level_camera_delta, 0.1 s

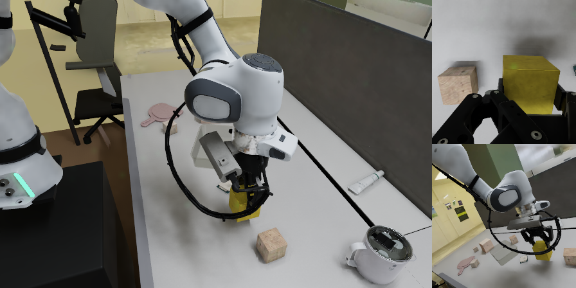R 77 517 472, -3 100 -1, -32 0 95, 60. Camera 607, 1 60 80, 100 -1 0

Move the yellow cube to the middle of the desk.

R442495495501499496460
